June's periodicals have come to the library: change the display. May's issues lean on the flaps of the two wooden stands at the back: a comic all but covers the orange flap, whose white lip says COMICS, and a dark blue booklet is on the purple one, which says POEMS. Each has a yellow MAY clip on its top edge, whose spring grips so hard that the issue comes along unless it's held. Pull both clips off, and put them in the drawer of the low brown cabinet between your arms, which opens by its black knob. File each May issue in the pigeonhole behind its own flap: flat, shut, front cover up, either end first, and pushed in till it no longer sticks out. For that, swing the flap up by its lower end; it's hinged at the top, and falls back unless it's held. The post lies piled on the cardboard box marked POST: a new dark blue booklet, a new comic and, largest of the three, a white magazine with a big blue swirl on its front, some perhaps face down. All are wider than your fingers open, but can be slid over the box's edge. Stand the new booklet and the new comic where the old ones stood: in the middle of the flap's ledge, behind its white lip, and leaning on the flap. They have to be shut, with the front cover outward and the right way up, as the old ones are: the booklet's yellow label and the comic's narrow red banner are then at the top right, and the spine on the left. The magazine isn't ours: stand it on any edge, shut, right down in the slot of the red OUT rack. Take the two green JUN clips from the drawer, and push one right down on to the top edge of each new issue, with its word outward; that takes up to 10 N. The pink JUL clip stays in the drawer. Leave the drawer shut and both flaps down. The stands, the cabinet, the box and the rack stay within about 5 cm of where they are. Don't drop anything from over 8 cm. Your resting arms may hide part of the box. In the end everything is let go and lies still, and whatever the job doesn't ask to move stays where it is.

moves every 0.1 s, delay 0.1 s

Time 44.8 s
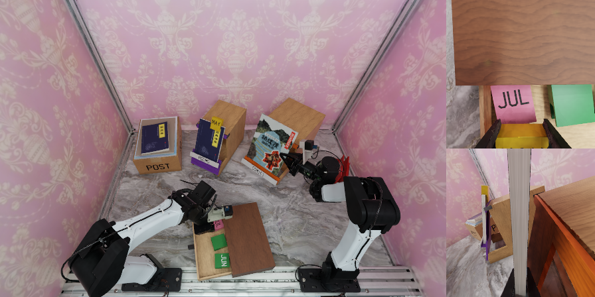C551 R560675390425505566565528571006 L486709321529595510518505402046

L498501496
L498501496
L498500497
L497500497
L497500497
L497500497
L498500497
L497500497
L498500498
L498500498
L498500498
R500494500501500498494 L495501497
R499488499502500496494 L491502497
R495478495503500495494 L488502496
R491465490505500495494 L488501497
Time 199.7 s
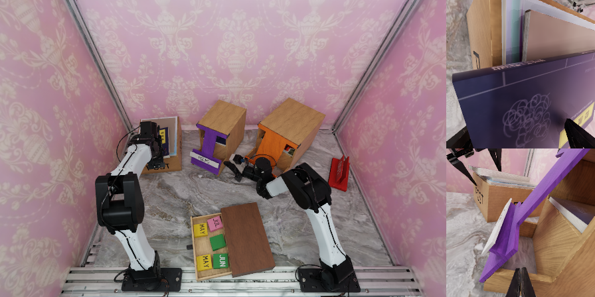C551 R499698393414511550546474585000 L426692398493586551484448584091

L499516495495502499500
L500525487490502498500
L501533479486502497500
L501541472482502497500
L503542464481502497500
L504543458480502497500
L505543453479502496500
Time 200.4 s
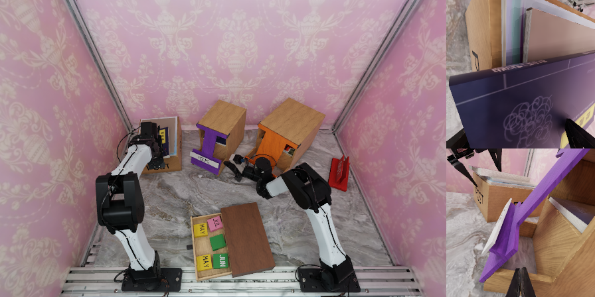C551 R499698393414511550546474585000 L426692398493585552484447583091

L506543448478502496500
L507542445477502496500
L507542445477502496500
L506542450477502496500
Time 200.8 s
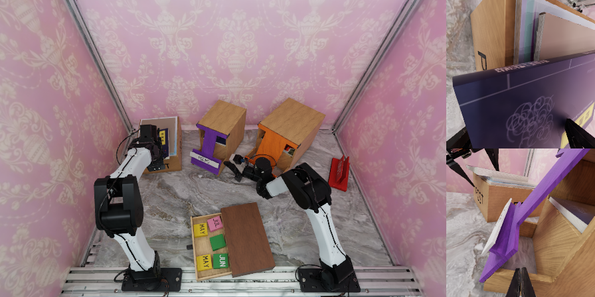C551 R499698393414511550546474585000 L426692395493585553484447583092

L506542450477502496500
L507542450477502496500
L507542448477502496500
L507542447477502496500
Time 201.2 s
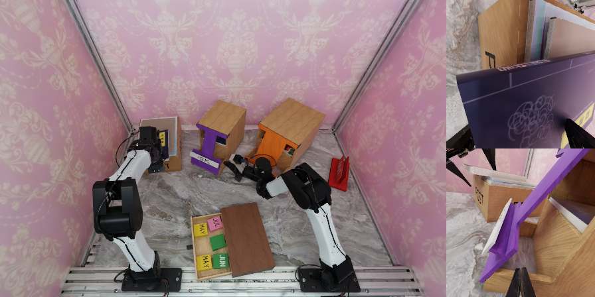C551 R499698393414511550546474585000 L426692393493585553484447583092

L506542450477502497500
L506542453477502496500
L505542455477502496500
L505542456477502497500
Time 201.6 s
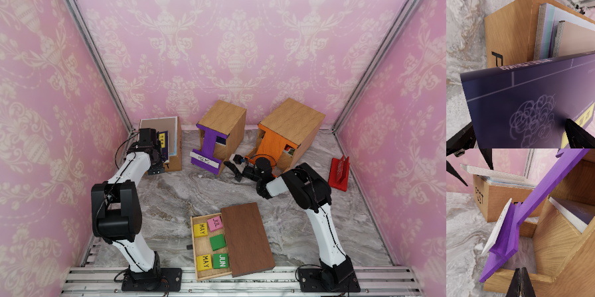C551 R499698393414511550546474585000 L427692391493585553484447583092

L506542456477502496500
L505542456477502496500
L504542456477502497500
L505542456477502497500
L506542456477502496500
L505542456477502496500
L502524469484502497500
L499507483491503498500
L498498490498503499500
L498488498505504500500
L498490496513503501486
L498490496520503503486
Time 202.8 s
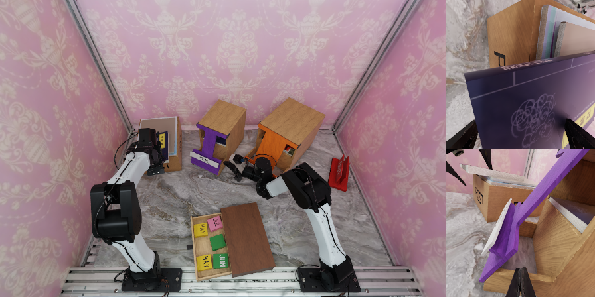C551 R499698393414511550546474585000 L426692390493584554485446583085

L499490496525502503482
L499490500527502504489
L499489502528501505484
L499489503528501505489
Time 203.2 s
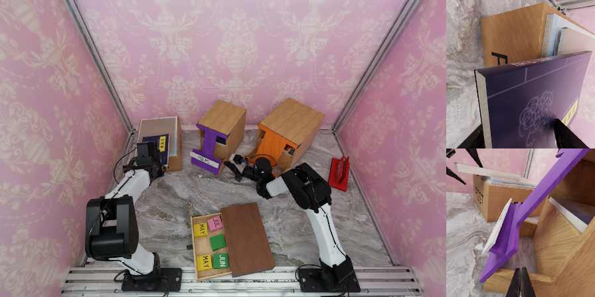C551 R499698393414511550546474585000 L427692386491569572487428568063

L497488502528501506492
L498486502529501506500
L498483501530500506500
L499480501531500507500
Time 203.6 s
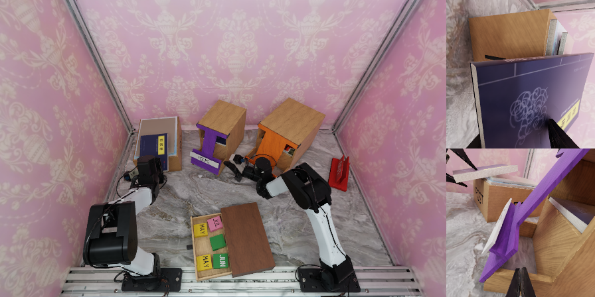C551 R499698393414511550546474585000 L426694384488552585489414550056

L499476505526500506500
L500472509521501505500
L500470509516501504500
L499473508513501503500
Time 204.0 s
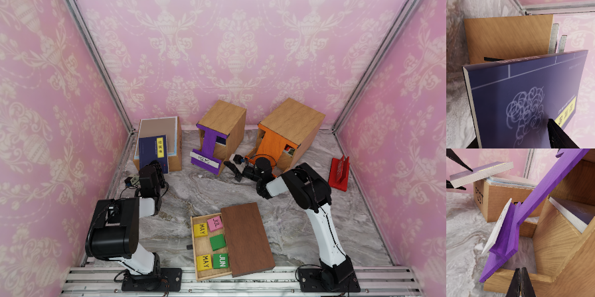C551 R499698393414511550546474585000 L426693384487538591491408537056

L500481505509501503500
L500486504507501503500
L500488503506501503500
L500489503505501503500
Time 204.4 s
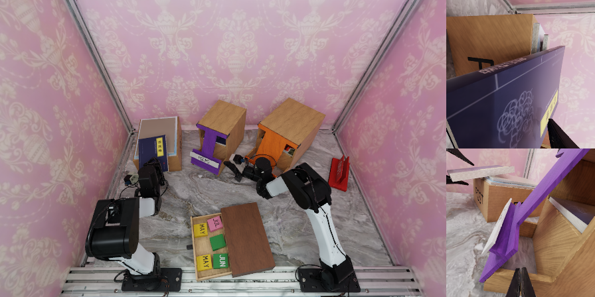C551 R499698393414511550546474585000 L426691385486535593491406534056

L500490502505501503500
L500490502505502503500
L500490502505502502500
L501490502504502502500
L501491502504502502500
L501491502504502502500
L501491502504502502500
L501491502504502502500
L501491502504502502500
L501491502504502502500
L501492502504501502500
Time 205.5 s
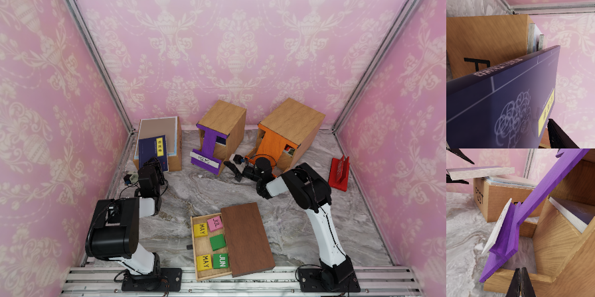C551 R499698393414511550546474585000 L426690385486533593493406532056

L501495501
L500497500
hold
hold
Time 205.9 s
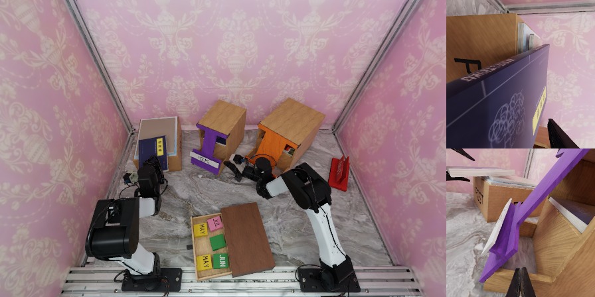C551 R499698393414511550546474585000 L426688385486531594494405530056

hold
hold
hold
hold
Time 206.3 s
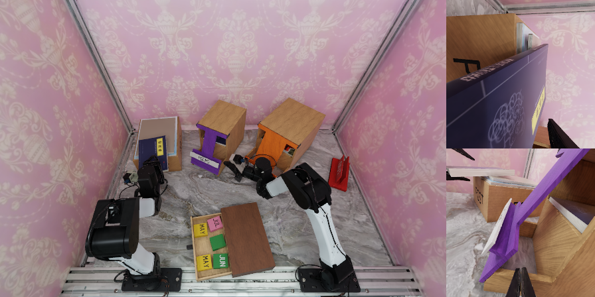C551 R499698393414511550546474585000 L426688385486530594494405529056

hold
hold
L500500500505500501482
L500500500510500503482
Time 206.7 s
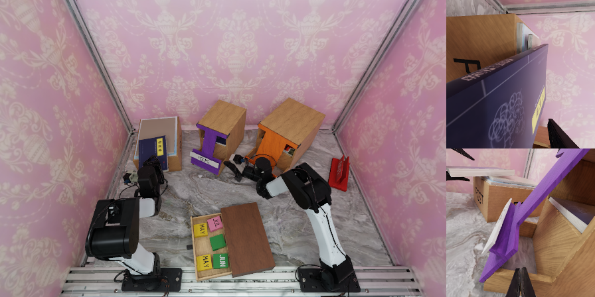C551 R499698393414511550546474585000 L426688385486529595494404529047

L500498500515500504485
L499491501519500505493
L499481503518500504500
L500483502512500503500
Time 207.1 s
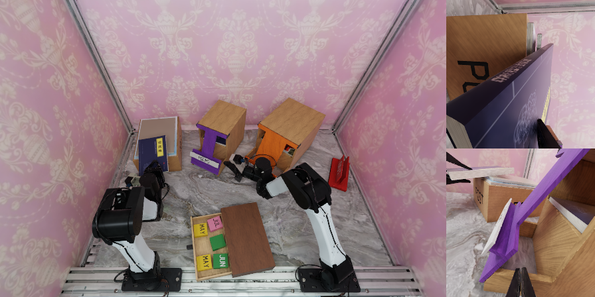C551 R499698393414511550546474585000 L426692385486519597498402518032

L500483502508500502468
L500487502506500501468
L499498500501500501486
L499506500498499500490
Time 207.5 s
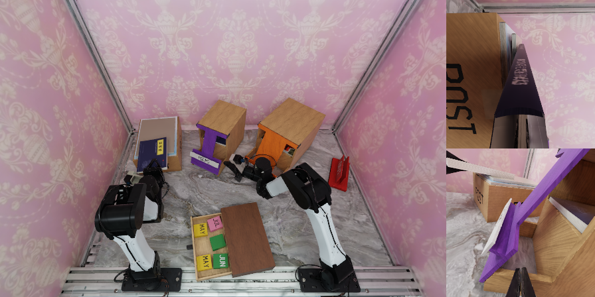C551 R499698393414511550546474585000 L426686385485509599499400509011

L500506500498500500490
L500506500498500500490
L499506500
L499506500
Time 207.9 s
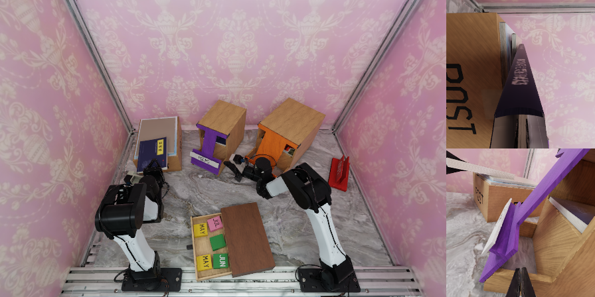C551 R499698393414511550546474585000 L426686385485509599499400509011

L500491499500500501490
L500475499503500501490
L500461499506500502490
L500448499510500502490
L500457501509500502490
L500469503507500501490
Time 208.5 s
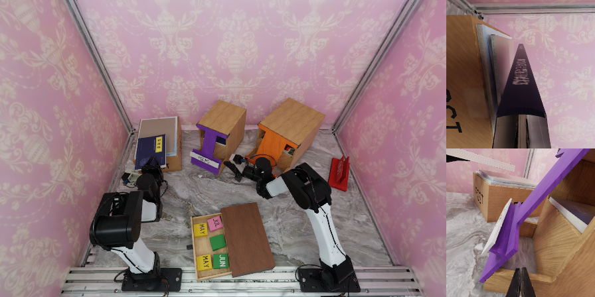C551 R499698393414511550546474585000 L426678384485505599501400505010

L500480504505500500490
L500482504504500500490
L500480504506500500490
L499478504506500500490
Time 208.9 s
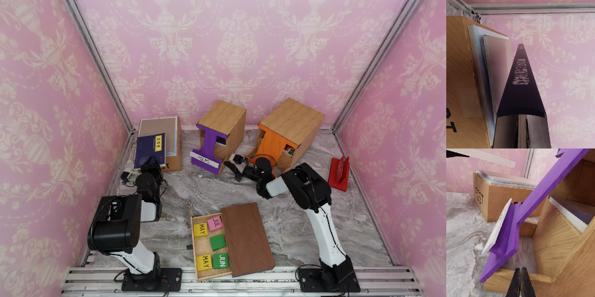C551 R499698393414511550546474585000 L426679384485507599501400507010

L499477504507500500490
L499477504507500500490
L500476504507500500490
L501476504507500500490
L500476504507500501490
L500475504508500501490
L499475504508500500490
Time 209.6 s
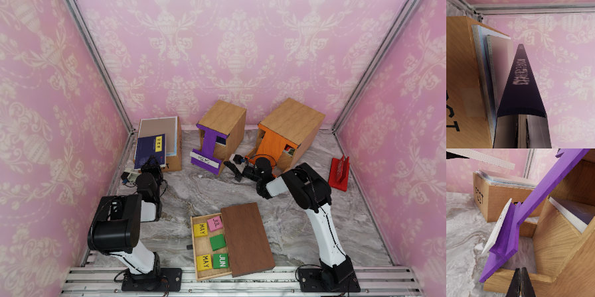C551 R499698393414511550546474585000 L426679384485508599501400508010

L500475504508500500490
L500475504508500500490
L500475504508500500490
L499475504508500500490
L499475504508500500490
L500476503507500500490
L501478502507500500490
L500479502507500500490
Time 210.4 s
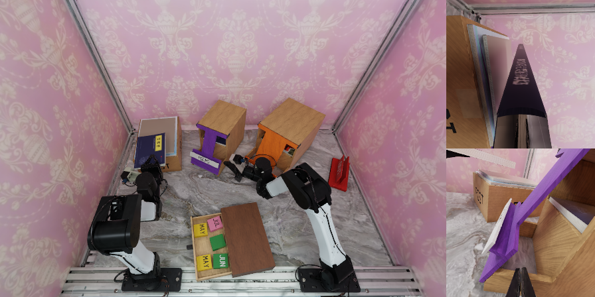C551 R499698393414511550546474585000 L426678384485507599501400507010

L499480502506500500490
L499480502506500500490
L500480503506500500490
L501480503506500500490
R502486495494500502514 L500476503506500500490
R504473490487499504507 L500472502506500500490
R504470490486499504500 L499471502506500500490
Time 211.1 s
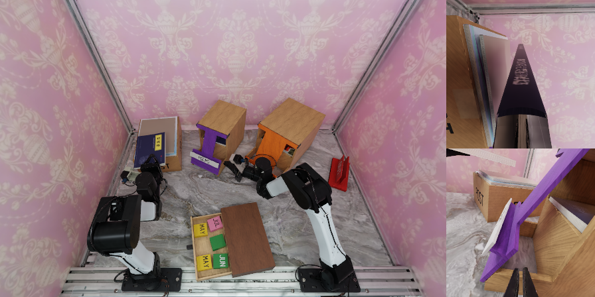C551 R500697392414513549546478586009 L426676384485506599501400506010

R502462489483499507500 L500464502505500500490
R502467487478499507505 L500460502504500500490
R500472486472498507510 L512451501506503500490
R497471486470498508509 L523446499508505500490
